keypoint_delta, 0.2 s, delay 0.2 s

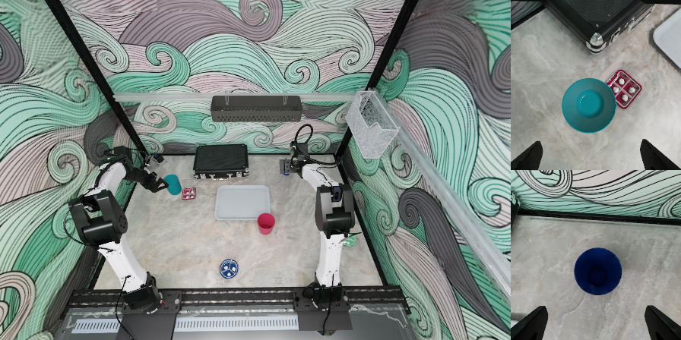R 184 777 686, -8 73 68, 99 1 11, 93. L -428 759 573, 38 83 41, 77 -3 -64, 93. Camera 898, 1 77 64, 100 -1 0

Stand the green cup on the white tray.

R498539525502500503502499501 L505537521499501500499500500
